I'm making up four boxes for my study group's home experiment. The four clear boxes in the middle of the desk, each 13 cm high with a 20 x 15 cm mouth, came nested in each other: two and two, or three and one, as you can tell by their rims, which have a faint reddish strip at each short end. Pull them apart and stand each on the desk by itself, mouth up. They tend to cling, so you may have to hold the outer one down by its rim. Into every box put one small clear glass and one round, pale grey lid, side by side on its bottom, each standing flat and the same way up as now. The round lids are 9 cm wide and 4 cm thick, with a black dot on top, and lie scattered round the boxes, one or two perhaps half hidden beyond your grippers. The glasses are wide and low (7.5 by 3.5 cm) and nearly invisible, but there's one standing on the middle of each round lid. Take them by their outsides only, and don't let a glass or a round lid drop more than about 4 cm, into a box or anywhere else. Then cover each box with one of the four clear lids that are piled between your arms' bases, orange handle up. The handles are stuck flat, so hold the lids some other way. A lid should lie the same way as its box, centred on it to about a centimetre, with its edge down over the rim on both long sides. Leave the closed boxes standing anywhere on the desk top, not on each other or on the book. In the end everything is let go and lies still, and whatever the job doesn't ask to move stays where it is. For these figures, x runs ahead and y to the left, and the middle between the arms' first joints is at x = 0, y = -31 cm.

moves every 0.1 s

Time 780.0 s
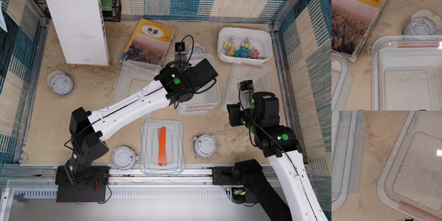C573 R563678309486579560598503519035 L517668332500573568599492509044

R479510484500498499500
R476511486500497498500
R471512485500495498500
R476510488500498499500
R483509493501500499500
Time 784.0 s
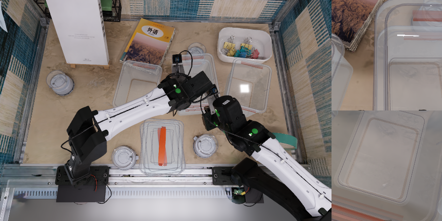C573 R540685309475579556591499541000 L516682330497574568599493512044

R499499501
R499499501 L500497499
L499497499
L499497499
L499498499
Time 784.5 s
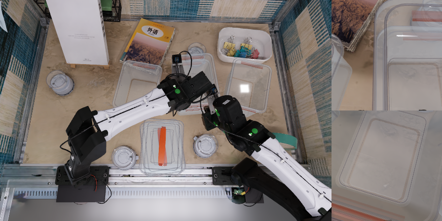C573 R540685309475579556591500541000 L516681330498573568599492512044

hold
hold
hold
R501501500 L500500499499500501460
R500503501 L500500499499500501460
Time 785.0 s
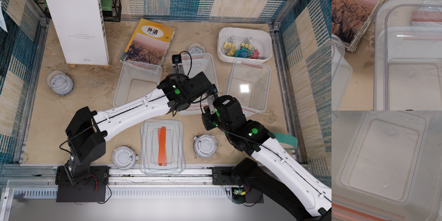C573 R540685309475579556591500541000 L515681330497573568599492512013

R501506500 L500500500499500500477
R501508500 L502500500
R501507500 L502500500
R501505500 L502500500
R501504500 L502494500
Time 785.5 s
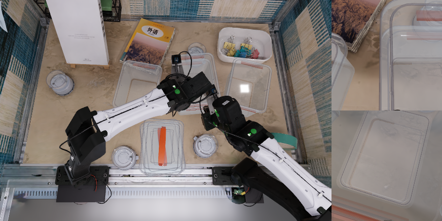C573 R540686309474578557591500541000 L515681330496573568599493512002

R501503500 L502490499
R501503500 L502487499499500500499
R502503500 L504485500
R504503500 L507484501
R505505499 L509484500501501496499
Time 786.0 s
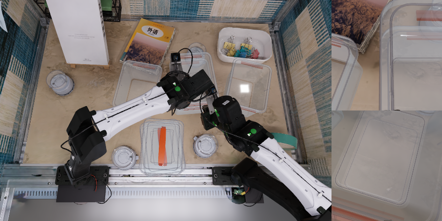C573 R539686310473577557591501542000 L513679330493574567599497514002

R505505498498501498500 L510483500501502495499
R504504498 L510484500501502495499
R501502498 L508488500501501496499
R500502497 L508491500501501496499
R500502497 L507493500501501496499
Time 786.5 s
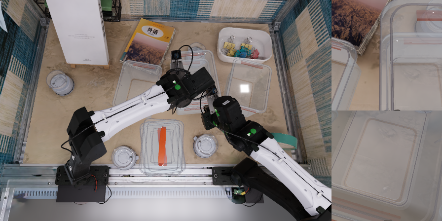C573 R540686310474578557591500541000 L514676330494574567599496513002

R500502497 L507494500501501496499
R500501497 L507494500501501496499
R500502497 L507494500501501497499
R500501497 L507494500501501497499
R500501498 L507495500501501497499
L506496500501501497499
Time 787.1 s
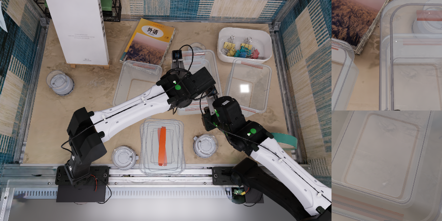C573 R541688309476580555591500541000 L515675330496574568599494512002

R498497501 L503498501
R497495503 L501498502
R497495503 L500498502
R497495503 L499498501
R497495503 L499499501
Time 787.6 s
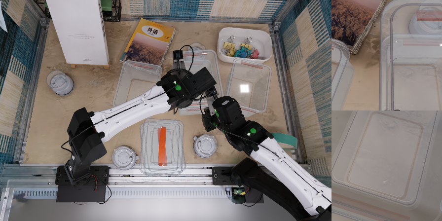C573 R541688308475580554591500541000 L516675330497574568599493512002

R498495503 L498499501
R498495504 L498499501
R498496503 L498499501
R498496503 L498499500
R498497502 L497500500
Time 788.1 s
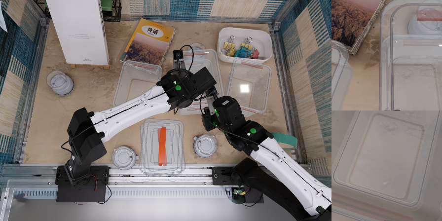C573 R540688309475580555591500541000 L516675330498573568599492512002

R499497502 L497500500
R499497502 L497500500
R500498501 L498502500
L498503499
L498503499
L498503499
R503496489500501499500 L498503500
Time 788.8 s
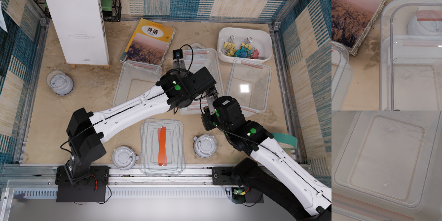C573 R540687309474579556591500541000 L516674330498573568599492512002

R506493477499502499500 L498503499
R509488465499503498500 L499502499
R514490457496504497500
R516496461494505495500
R519498460493505493500
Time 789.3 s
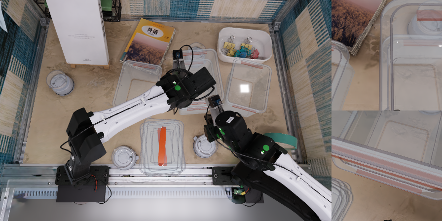C573 R539678298469575559590503543000 L516674330498573568599492512002

R520499458492505492500
R520497456493504492500
R524503461488502489500 L497490499
R527510467484500486500 L496480498499500502499
R529518472480498482500 L495467497
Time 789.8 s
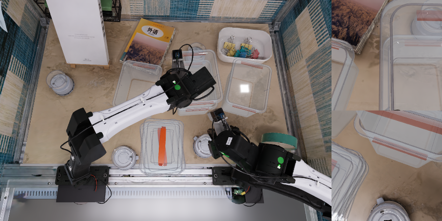C573 R540673284469580551588505547000 L515672329496574567599494512002

R526522470477494480500 L497457498
R525524469475492479500 L498459498
R524523468474490480500 L497465498
R523523468474489480500 L489475498498501503499
R523523467474488480500 L480486499497502504499
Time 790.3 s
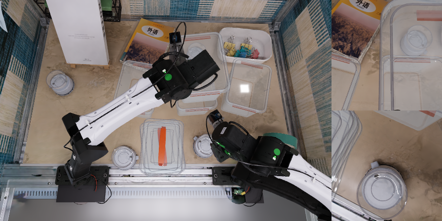C573 R545679277481594527586502551000 L513652329500572570599488512002

R521522467475487480500 L467499498496502505499
R521520468476488481500 L458497499497503502499
R519515474481490485500 L465492500
R518517478485493487500 L470489503502503496499
R517521481488494489500 L475492504503504495499
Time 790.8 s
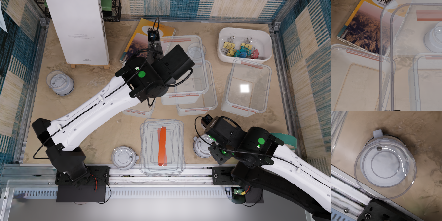C573 R547685271491599508580502560000 L496651328497574567599494511002

R517528481488495488500 L471501504501504497499
R517525483489497489500 L466502505500504497499
R515517486491498491500 L466499506501504496499
R512509489494498494500 L467498505501505496499
R513508489494499494500 L481497505502505496499
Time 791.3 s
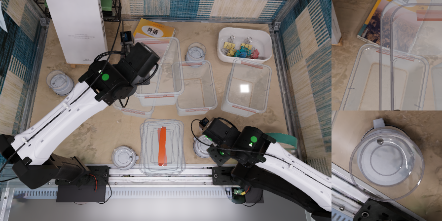C573 R547690270495600503579502562000 L477652327497576565599495511002

R514509488494499493500 L482498505502506496499
R514509488494499492500 L480500506501506496499
R513507489494499493500 L471502505500506497499
R510504491496499495500 L479498506501505497499
R507502494497500497500 L480496505502506496499
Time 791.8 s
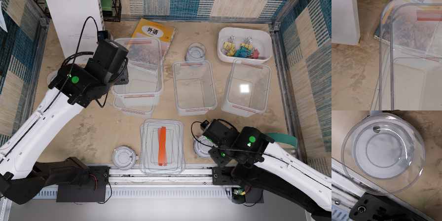C573 R550692268500600499578501562000 L463652327498576565599494509002

R504501496 L479497506502507496499
R502500499 L472500506501507496499
L480498507502506497499
L482497507502507497499
L481497507502508497499
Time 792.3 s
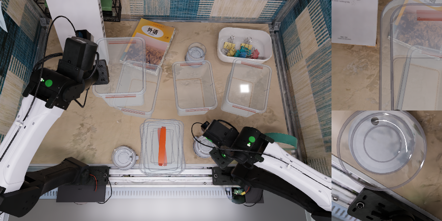C573 R551692267501600497578501562000 L449652327500577564599493508002

L472499507502508497499
L479498507502507497499
L482497507503509497499
L481498508503510497499
L473500507503509497499
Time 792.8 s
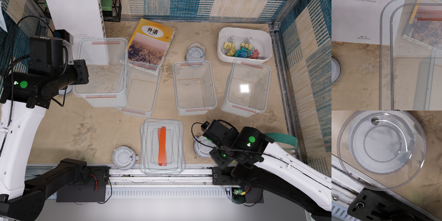C573 R551692267501600497578501562000 L434652327501578563599493508002

L480499507503508497499
L482500508504509498499
L480503508504510497499
L472506507504509497499
L479504508505508498499
